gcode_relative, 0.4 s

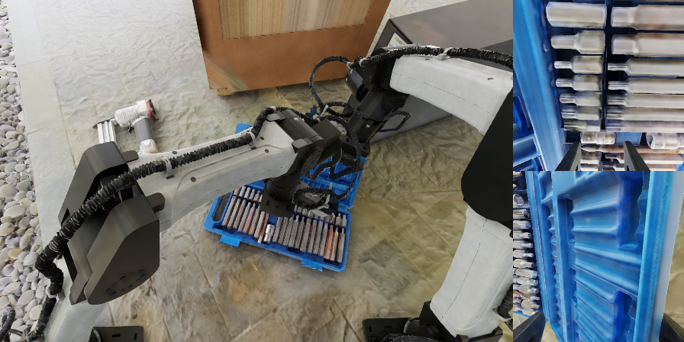R 358 -199 72, -21 29 -93, 91 -30 -30, 91. L 261 -58 46, -1 1 -100, -96 28 1, 36. Camera 56 0 566, 49 -2 -87, -2 -100 1

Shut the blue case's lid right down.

T1 G91 G1 X0.0 Y0.0 Z0.0 A0.0 B0.0 C0.0 S91.7
T2 G91 G1 X-50.4 Y40.4 Z11.1 A-10.0 B-2.4 C25.1 S0.0
